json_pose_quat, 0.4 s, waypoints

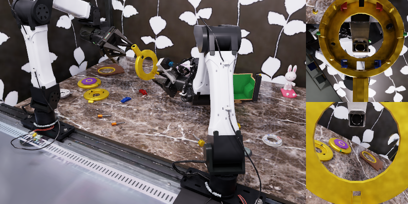R 329 51 118, 12 99 -2, 85 -10 51, 35. L 272 148 230, 1 -98 -21, 86 -10 50, 42. Camera -500 -400 527, 76 44 -48, 49 -87 -1
{"right": {"position": [0.329, 0.051, 0.118], "rotation": [0.308, -0.390, -0.596, -0.630], "gripper": 0.035}, "left": {"position": [0.272, 0.148, 0.230], "rotation": [0.545, 0.675, 0.388, -0.310], "gripper": 0.042}}

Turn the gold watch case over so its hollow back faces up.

{"right": {"rotation": [0.305, -0.396, -0.596, -0.628], "gripper": 0.020}, "left": {"position": [0.270, 0.148, 0.234], "rotation": [0.550, 0.670, 0.387, -0.313]}}
